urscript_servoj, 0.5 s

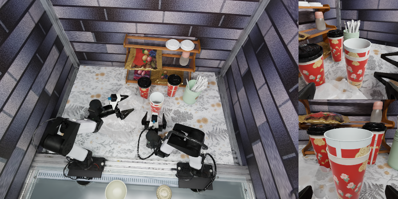R joints 69 108 27 78 71 3, 269 -64 139, 100 -7 -3, -7 -100 1, 94. L joints -15 85 22 62 48 -1, 303 91 197, 44 -90 -1, -90 -44 2, 94. Camera -161 -34 1002, 53 1 -85, 6 -100 2
servoj([1.1964, 1.8782, 0.4640, 1.3554, 1.2464, 0.0503]) # right
rq_move(3) # right
servoj([-0.2645, 1.4907, 0.3919, 1.0874, 0.8437, -0.0156]) # left
rq_move(1) # left

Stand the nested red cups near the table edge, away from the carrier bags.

servoj([1.1058, 1.9596, 0.4993, 1.4086, 1.1581, 0.0364]) # right
rq_move(0) # right
